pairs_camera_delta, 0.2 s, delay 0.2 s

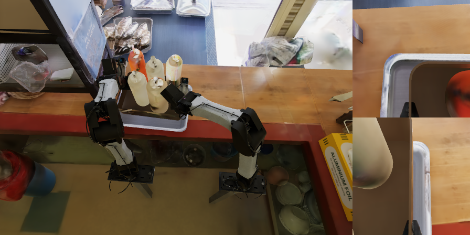R 33 -80 967, 7 -21 97, 99 13 -4, 2. L -257 -183 1021, 11 -18 98, 99 11 -9, 2. Camera 947, 1 -47 -88

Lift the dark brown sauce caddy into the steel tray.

R: position x=+1 y=+14 z=+28 rotation rx=-1.2 ry=-2.2 rz=-1.6 grip=-2 | L: position x=-5 y=+17 z=+24 rotation rx=-1.3 ry=-1.7 rz=-0.8 grip=-2
